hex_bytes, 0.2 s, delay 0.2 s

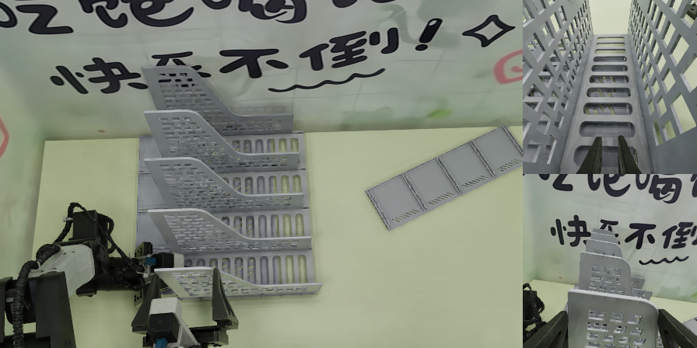R -105 800 154, -6 0 100, 98 -17 6, 83. L -132 1025 207, 90 43 7, 7 1 -100, 15. Camera 1050, 0 93 36, 100 0 0

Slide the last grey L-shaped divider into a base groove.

7FF8047FE7F57FF802428800800800800800800D96
